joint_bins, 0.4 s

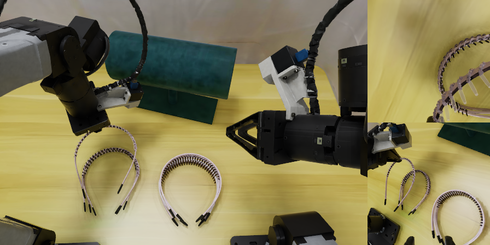R joints 5 36 54 -69 -35 8, 144 -120 249, 47 62 -63, 32 -78 -53, 26. L joints -19 85 63 -63 -1 47, 250 145 106, 7 -1 -100, -92 -40 -6, 4. Camera -58 -21 592, 54 -4 -84, -4 -100 2

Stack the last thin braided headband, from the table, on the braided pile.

128 128 128 128 128 128 72 128 127 128 129 128 129 1
